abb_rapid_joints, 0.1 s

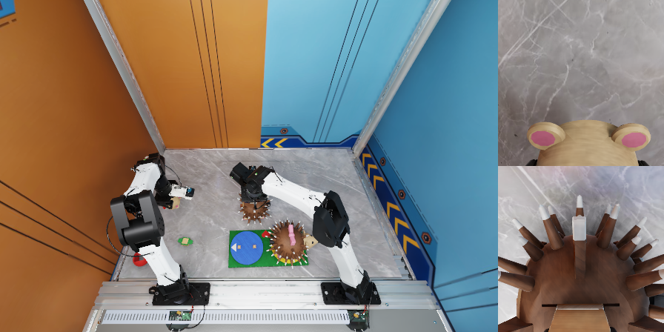R joints 50 126 114 -64 15 45, 346 42 118, 35 2 -94, 6 -100 0, 31. L joints 16 107 85 -66 1 109, 339 400 101, 3 -1 -100, -100 5 -3, 60. Camera -124 56 884, 65 0 -76, 0 -100 -1
T_ROB_R: MoveAbsJ [49.7,125.9,114.5,-63.7,14.6,44.8], vmax, fine, tool0;
T_ROB_R: g_MoveTo 31.3;
T_ROB_L: MoveAbsJ [16.1,106.9,84.6,-66.1,0.7,108.6], vmax, fine, tool0;
T_ROB_L: g_MoveTo 60.4;

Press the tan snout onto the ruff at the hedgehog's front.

T_ROB_R: MoveAbsJ [49.8,125.4,113.4,-63.2,14.5,44.9], vmax, fine, tool0;
T_ROB_R: g_MoveTo 0.0;
T_ROB_L: MoveAbsJ [16.4,106.3,89.7,-76.4,13.2,109.4], vmax, fine, tool0;
T_ROB_L: g_MoveTo 18.7;
